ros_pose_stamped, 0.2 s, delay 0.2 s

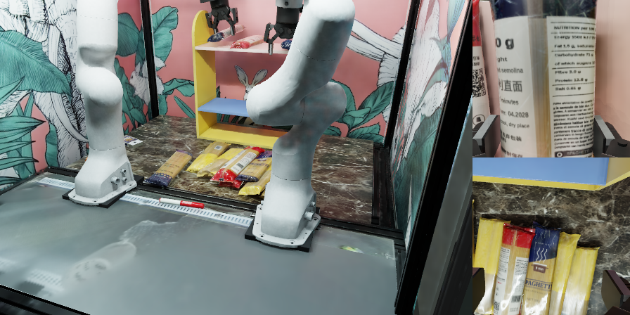R 383 -183 408, 9 6 -99, 4 -100 -5, 85. L 588 117 448, 3 -18 -98, 6 98 -18, 63. Camera -897 -459 598, 86 30 -41, 33 -94 0
right_pose: {position: {x: 0.3832, y: -0.1833, z: 0.4082}, orientation: {x: -0.998, y: -0.017, z: -0.046, w: 0.028}}
right_gripper: {position: 0.0849}
left_pose: {position: {x: 0.5882, y: 0.1167, z: 0.4485}, orientation: {x: 0.029, y: 0.995, z: -0.089, w: 0.017}}
left_gripper: {position: 0.0627}

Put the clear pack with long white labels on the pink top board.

right_gripper: {position: 0.0850}
left_pose: {position: {x: 0.5986, y: 0.1164, z: 0.4395}, orientation: {x: 0.028, y: 0.995, z: -0.089, w: 0.021}}
left_gripper: {position: 0.0236}
